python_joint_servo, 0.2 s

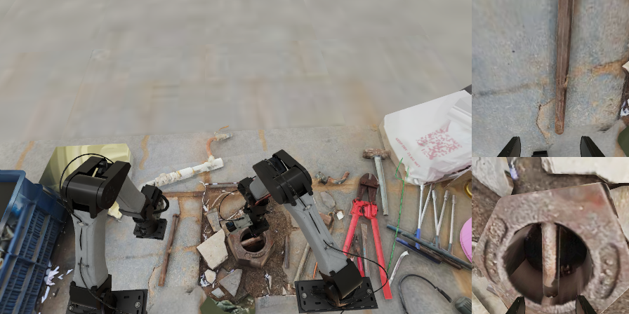R joints 30 153 75 -21 -12 -79, 267 -116 105, -23 11 -97, 93 31 -19, 42. L joints -15 132 43 -3 0 -6, 252 245 158, -1 0 -100, -14 -99 0, 49. Camera -112 -46 1201, 55 -2 -83, -5 -100 -1
right.servo_j([0.518, 2.662, 1.305, -0.369, -0.212, -1.373])
right.gripper.move(0.042)
left.servo_j([-0.258, 2.295, 0.758, -0.046, 0.001, -0.112])
left.gripper.move(0.049)

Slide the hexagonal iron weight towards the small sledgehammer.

right.servo_j([0.525, 2.662, 1.290, -0.366, -0.214, -1.366])
left.gripper.move(0.050)
